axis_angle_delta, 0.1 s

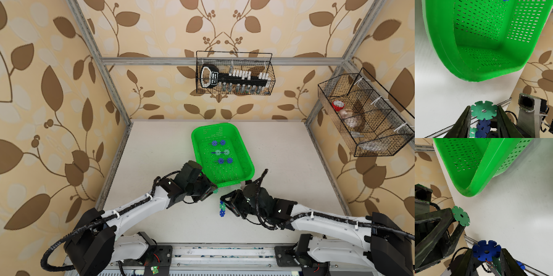R 176 -6 125, 38 71 -60, -34 -49 -80, 31. L 226 42 131, 28 -66 -69, 36 -59 72, 31. Camera -114 63 882, 64 0 -77, 0 -100 0

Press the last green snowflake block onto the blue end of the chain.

right position: 0.4 -0.1 0.1; rotation: -0.61 0.36 -0.70 0.4; gripper: 2.0
left position: 1.2 -2.3 2.5; rotation: -0.70 -0.58 0.41 6.0; gripper: 2.0
